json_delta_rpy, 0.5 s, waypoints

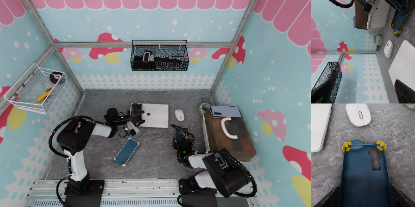R 275 -253 25, 77 -10 -63, -14 -99 -2, 79. L 362 1 168, 20 -98 -2, -2 1 -100, 100. Camera -115 -71 896, 63 -1 -78, -1 -100 1

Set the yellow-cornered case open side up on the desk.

{"right": {"position": {"x": -4.1, "y": -2.0, "z": -4.8}, "rotation": {"roll": -0.4, "pitch": 1.5, "yaw": 0.1}, "grip": 0.73}, "left": {"position": {"x": -0.8, "y": 0.8, "z": 5.7}, "rotation": {"roll": -0.4, "pitch": -0.9, "yaw": 0.2}}}
